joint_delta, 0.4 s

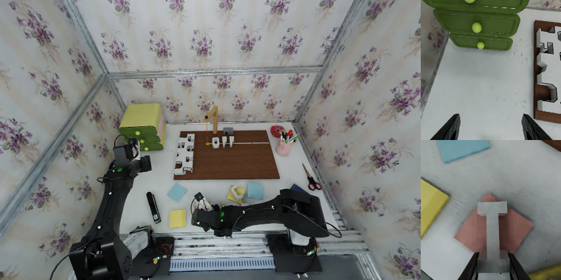R joints 81 103 56 -19 24 40, 126 66 36, 46 32 -83, 58 -81 1, 30. L joints 11 65 51 -32 2 2, 323 361 186, 70 10 -71, 14 -99 0, 68. Camera -124 35 866, 64 0 -77, -2 -100 -2

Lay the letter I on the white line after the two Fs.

R500450553409501500494 L500500500500500500501
